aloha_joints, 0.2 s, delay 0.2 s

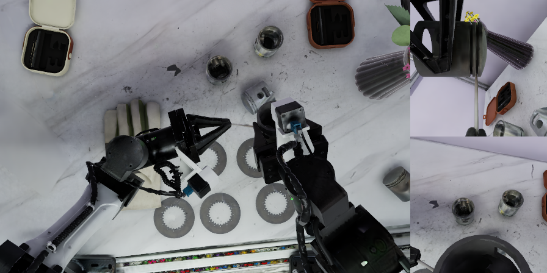R joints 37 71 66 -33 17 9, 325 -118 259, 76 23 -60, 31 -95 4, 57. L joints -33 102 44 59 39 63, 326 -35 206, 31 -95 2, -43 -15 -89, 2. Camera 274 12 865, 5 -2 -100, -1 -100 2
[-0.568, 1.778, 0.768, 1.021, 0.683, 1.103, 0.02, 0.642, 1.240, 1.159, -0.579, 0.288, 0.159, 0.60]

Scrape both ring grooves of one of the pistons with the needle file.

[-0.568, 1.780, 0.758, 1.030, 0.671, 1.104, 0.00, 0.640, 1.239, 1.156, -0.581, 0.303, 0.159, 0.17]
